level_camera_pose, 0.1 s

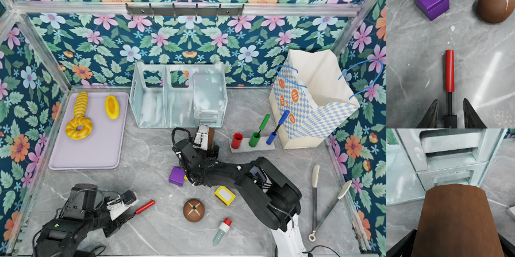R 49 812 440, 20 50 85, 97 0 -22, 92. L -201 792 168, 55 77 33, 51 0 -86, 31. Camera 853, 1 85 53, 100 -1 0
R512703360520550585597500478092 L450698292555577533551500414031

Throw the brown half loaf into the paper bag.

R512703360520550584597500478090 L450698292555577533551500414034
